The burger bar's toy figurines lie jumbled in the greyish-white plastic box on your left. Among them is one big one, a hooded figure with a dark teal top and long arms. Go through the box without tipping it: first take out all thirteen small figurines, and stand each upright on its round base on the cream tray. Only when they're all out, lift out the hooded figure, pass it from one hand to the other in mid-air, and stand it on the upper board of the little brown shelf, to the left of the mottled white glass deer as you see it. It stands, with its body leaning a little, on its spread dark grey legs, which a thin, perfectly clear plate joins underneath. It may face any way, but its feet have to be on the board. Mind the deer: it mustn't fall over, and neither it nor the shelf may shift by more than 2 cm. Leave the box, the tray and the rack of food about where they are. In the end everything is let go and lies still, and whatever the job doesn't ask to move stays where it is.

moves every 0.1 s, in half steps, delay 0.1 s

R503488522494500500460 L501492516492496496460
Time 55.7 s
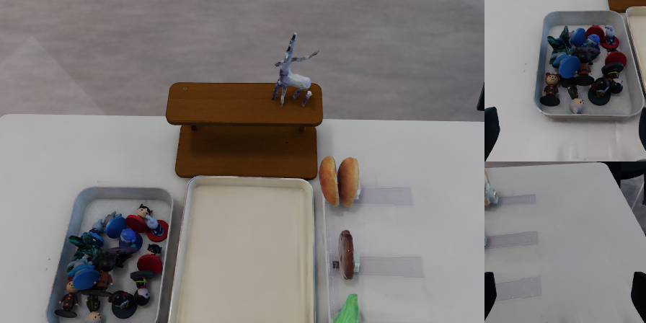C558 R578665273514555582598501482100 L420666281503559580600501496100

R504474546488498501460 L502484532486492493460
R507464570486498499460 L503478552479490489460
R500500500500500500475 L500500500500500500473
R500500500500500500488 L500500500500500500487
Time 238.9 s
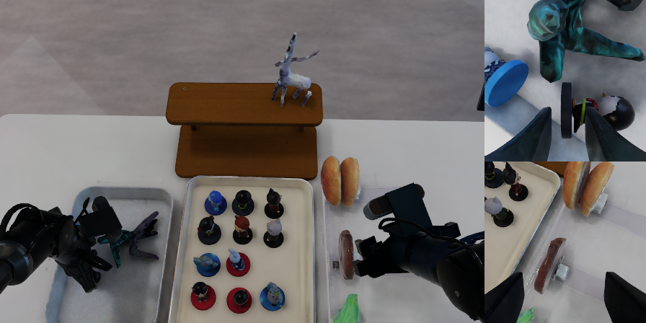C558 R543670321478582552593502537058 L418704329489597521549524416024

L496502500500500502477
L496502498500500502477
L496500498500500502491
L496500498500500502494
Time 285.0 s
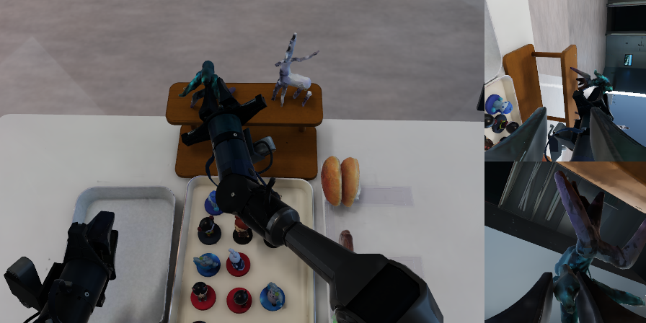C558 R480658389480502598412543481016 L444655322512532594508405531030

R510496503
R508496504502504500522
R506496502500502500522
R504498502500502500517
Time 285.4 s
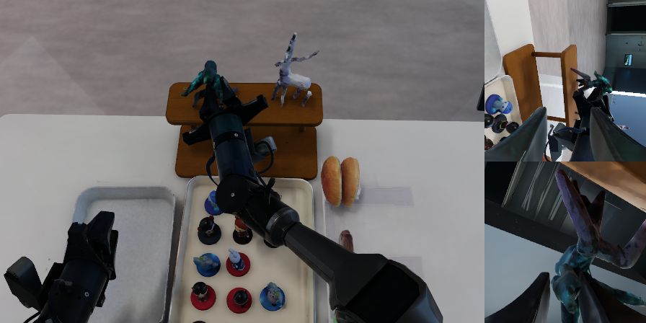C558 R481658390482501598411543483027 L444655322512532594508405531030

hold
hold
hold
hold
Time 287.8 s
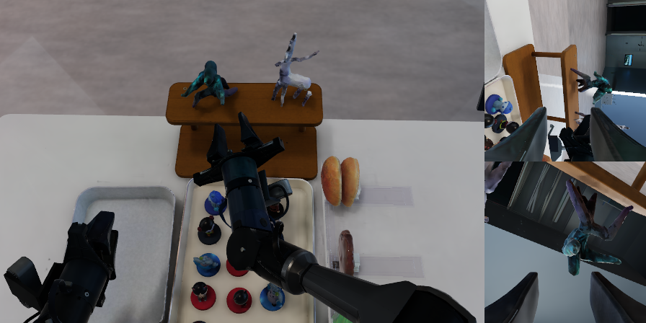C558 R487658369484501599411543485037 L444655322512532594508405531030

R492498490
R492498490
R492498490
R494500492
R496500494
hold
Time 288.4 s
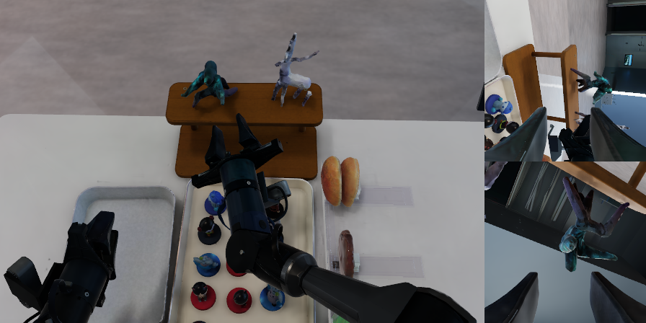C558 R486658368483500599411543485037 L444655322512532594508405531030

hold
hold
hold
hold
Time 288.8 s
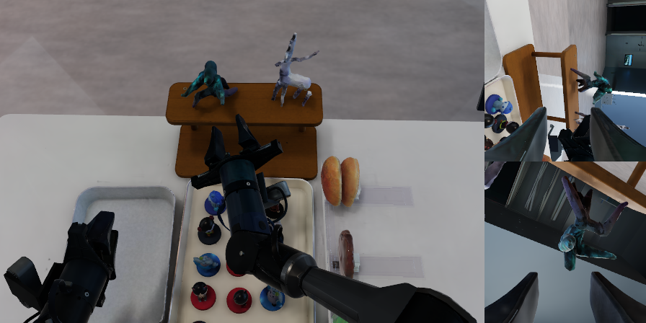C558 R486658368483500599411543484037 L444655322512532594508405531030

hold
hold
hold
hold
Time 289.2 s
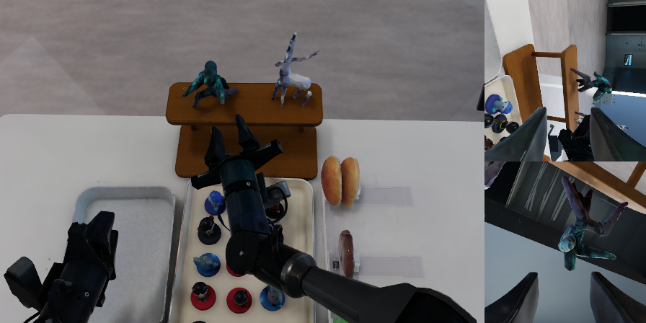C558 R486658368483500599411543484037 L444655322512532594508405531030

hold
hold
hold
hold
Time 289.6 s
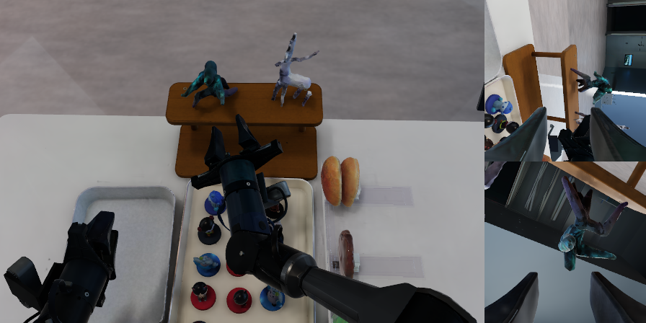C558 R486658368483500599411543484037 L444655322512532594508405531030

done
